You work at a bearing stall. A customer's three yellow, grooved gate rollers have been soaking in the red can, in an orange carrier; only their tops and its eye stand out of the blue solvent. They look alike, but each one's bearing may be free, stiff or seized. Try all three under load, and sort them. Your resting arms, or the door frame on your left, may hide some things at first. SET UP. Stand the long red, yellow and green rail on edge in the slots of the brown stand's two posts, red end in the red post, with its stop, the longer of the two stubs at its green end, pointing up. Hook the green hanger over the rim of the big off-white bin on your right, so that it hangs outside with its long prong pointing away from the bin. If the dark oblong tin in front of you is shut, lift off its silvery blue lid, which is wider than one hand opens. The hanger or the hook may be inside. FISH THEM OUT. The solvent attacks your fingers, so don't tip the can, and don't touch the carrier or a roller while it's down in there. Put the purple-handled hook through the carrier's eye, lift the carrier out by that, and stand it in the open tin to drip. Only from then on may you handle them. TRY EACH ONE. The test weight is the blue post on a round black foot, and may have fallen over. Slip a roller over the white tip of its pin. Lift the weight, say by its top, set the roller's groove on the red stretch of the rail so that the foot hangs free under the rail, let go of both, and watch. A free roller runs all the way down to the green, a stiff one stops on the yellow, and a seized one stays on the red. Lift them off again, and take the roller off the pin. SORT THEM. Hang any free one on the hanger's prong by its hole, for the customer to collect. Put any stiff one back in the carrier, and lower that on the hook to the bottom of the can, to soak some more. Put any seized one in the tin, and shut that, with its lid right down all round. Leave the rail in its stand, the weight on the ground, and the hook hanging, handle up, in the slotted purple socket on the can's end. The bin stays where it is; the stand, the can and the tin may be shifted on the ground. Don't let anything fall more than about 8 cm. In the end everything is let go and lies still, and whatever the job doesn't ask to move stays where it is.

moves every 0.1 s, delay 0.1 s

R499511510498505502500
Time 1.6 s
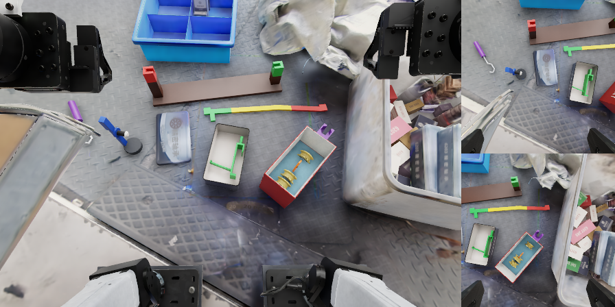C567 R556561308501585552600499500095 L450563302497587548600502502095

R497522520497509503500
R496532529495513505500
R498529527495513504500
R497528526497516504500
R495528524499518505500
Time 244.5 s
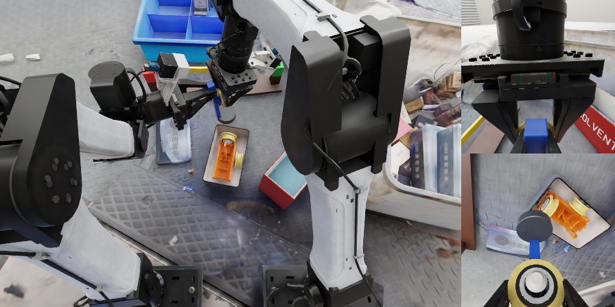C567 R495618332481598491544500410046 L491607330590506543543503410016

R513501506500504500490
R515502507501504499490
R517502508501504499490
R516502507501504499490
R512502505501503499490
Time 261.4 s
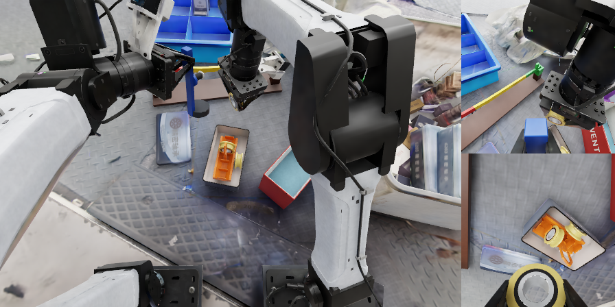C567 R503623334489599495545500410045 L482589332562542566577483438016

R504485504501507499490 L523519489524527489490
R504491501500504499490 L519514489523524490490
R504494499 L516507490523521492490
R504494500 L515501490521519493490
R504494501 L513499490518517494490
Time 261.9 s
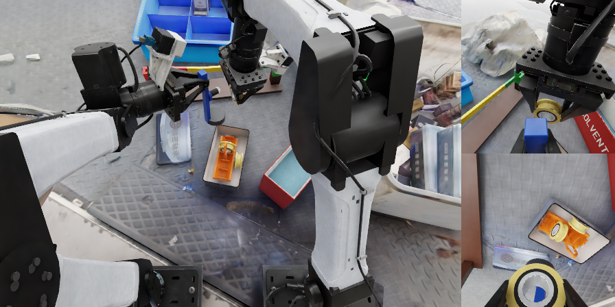C567 R502620335489599497537501407045 L487602332579524556560487421016

R504494501 L511500489515514495490
R504495501 L510502488512512496490
R503497501 L509503487509511496490
R502498500 L508504488507510496490
R501498501 L508505487506510496490
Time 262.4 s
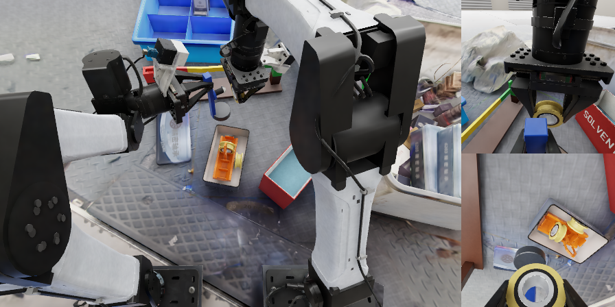C567 R503619335489599497536501407045 L489605332586513550550498414016

L507506487505510496490
L507505487504509497490
L506502487503507498490
L505499487502506498490
L504499488501505498490
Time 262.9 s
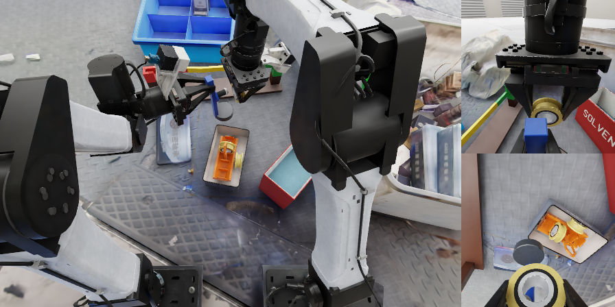C567 R504618335489599497536501407045 L490607332588510547547500412016

L504500488501505498490
L504501488500505498490
L503501489500504498490
L502501493499503499490
L501501496
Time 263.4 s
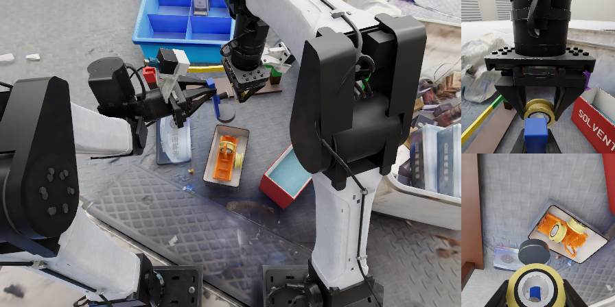C567 R504618335489599497536501407045 L491606330590508543543500410016

hold
hold
hold
hold
R492499497500498500490
R486499494500496500490
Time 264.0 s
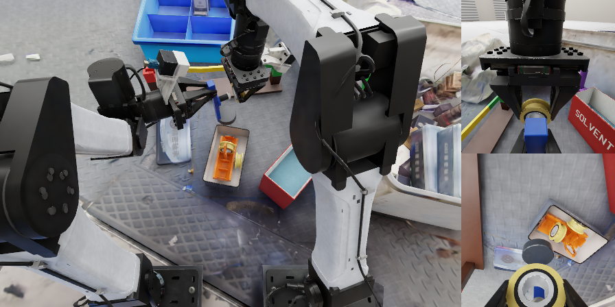C567 R504618335489599497536501407045 L491606329590508542542500409016

R486500494500496500490
R485500493500496500490
R485500493500496500490
R486500493500496500490
R487500494500496500490
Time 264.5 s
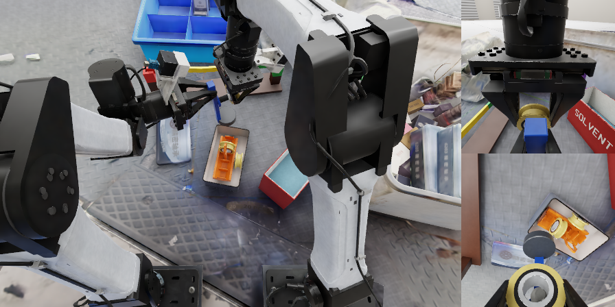C567 R500618334490599497540501408045 L491607329590508542542499409016

R487500494500497501490
R486500493499496501490 L502499501
R484500492499496502490 L502499501
R482500491499496502490
R482500492499496503490
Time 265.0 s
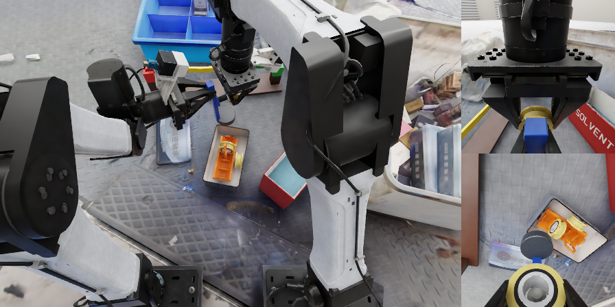C567 R499618334493600498542501409045 L490607329590508543543499410016

R483500492499497503490
R483500492498497504490
R483500492498497504490
R483500493498497504490
R483500493498497504490
R484500493498497505490
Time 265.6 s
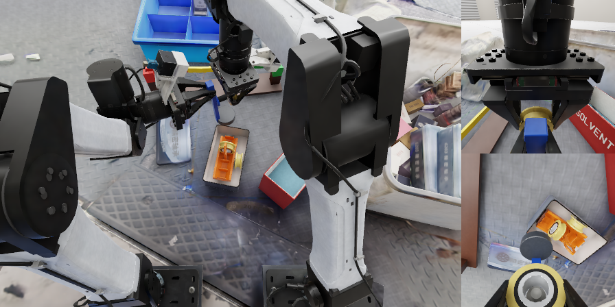C567 R499618333495600498543501410045 L490607329590508543543499410016

R485500493498498505490
R494500497499499503490
R503500501
R503500501
R503500501
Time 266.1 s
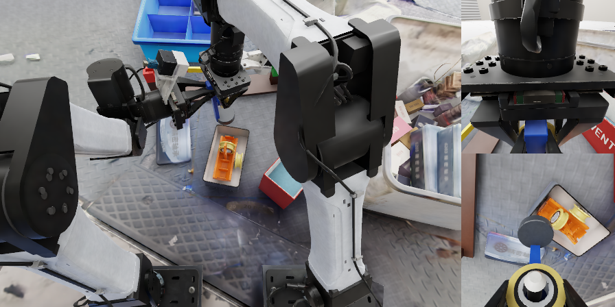C567 R494618331490599496545501411045 L490607330590509543544500410016

R503500501
R503500501
R503500500
R503500500
R503500500
R503500500
R503500500
R502500500
R502500501
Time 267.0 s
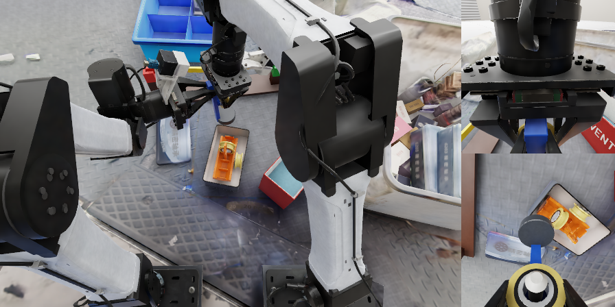C567 R495619331489599496545501411045 L491607330590509543543500410016

R502499501
R502499501
R502499501
hold
R501499500501500499522 L489497508501491500490
R501499500501500499522 L479494517501483500490
R501499501500501499516 L473493521502476500490
R501498501 L470493520503471501490
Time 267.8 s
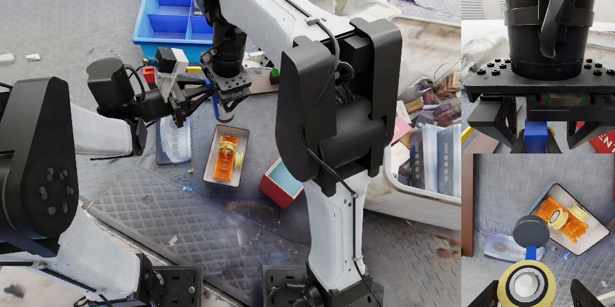C567 R494619331489599496545501411066 L489606332586509550550498413016

R515498506500505499500 L471495518503470501490
R530498510500508499500 L469493520505468502490
R532498509499509498500 L472490521507472502490
R544497506499508497500 L468490522507471503490
R546496504500505498500 L469488519508472502490
